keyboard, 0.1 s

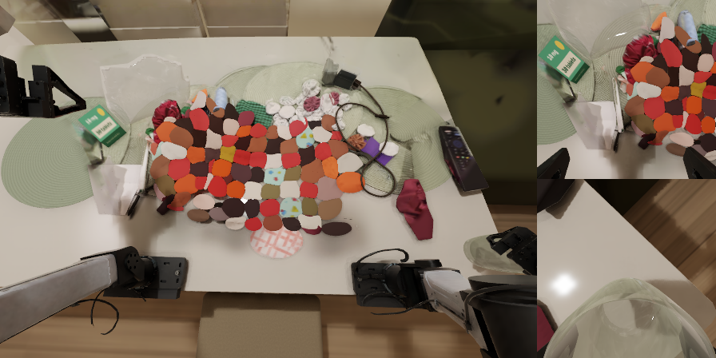R 534 476 -2, 29 91 28, 69 0 -73, 84. L -358 251 226, 0 89 46, 100 2 -3, 95. Camera 559, -1 94 35, 100 1 0

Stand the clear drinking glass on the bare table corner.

R> x9
